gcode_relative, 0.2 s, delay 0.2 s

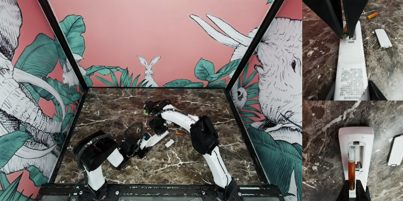R 317 10 54, -4 5 -100, -78 -62 0, 9. L 258 66 15, 55 -64 -54, -76 -65 -1, 48. Camera -121 44 903, 63 1 -77, 1 -100 0

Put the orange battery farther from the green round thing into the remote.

T1 G91 G1 X-0.3 Y-4.0 Z-3.2 A1.4 B1.1 C0.5 S0.0
T2 G91 G1 X0.0 Y0.0 Z0.0 A0.0 B0.0 C0.0 S4.2
